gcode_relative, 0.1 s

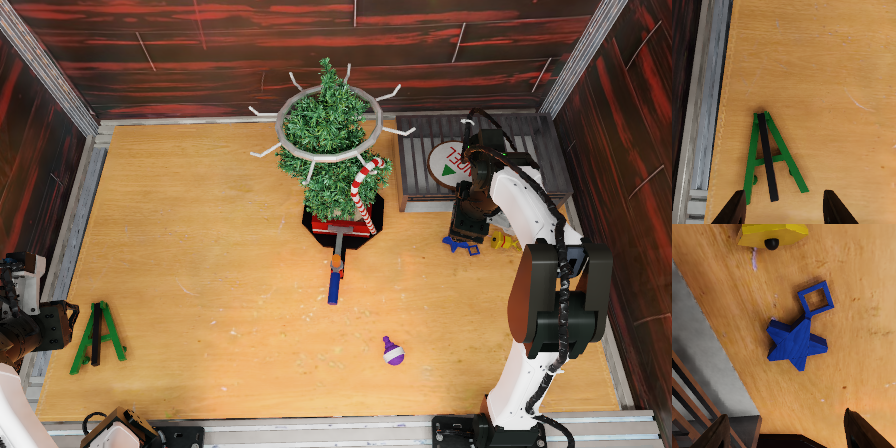R 405 -298 86, 13 7 -99, -96 25 -11, 69. L 199 413 207, 57 5 -82, 7 -100 0, 42. Camera -20 -46 924, 46 0 -89, -2 -100 -2

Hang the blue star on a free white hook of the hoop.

T1 G91 G1 X2.1 Y-0.3 Z-0.7 A0.3 B0.1 C-0.3 S70.0
T2 G91 G1 X0.0 Y0.0 Z0.0 A0.0 B0.0 C0.0 S41.1
